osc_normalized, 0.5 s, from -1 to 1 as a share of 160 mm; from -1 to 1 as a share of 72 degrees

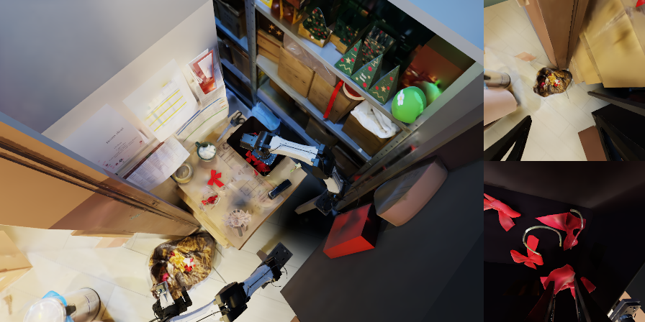R 361 -105 100, -7 -8 -99, -99 -15 8, 27. L 238 600 120, 46 -20 -87, -39 -92 1, 95. Camera 189 235 1351, 19 -20 -96, -72 -69 0

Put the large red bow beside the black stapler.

[-0.064, -0.051, 0.631, 0.005, -0.121, 0.415, 0.57, 0.000, 0.000, 0.000, 0.000, 0.000, 0.000, -1.00]
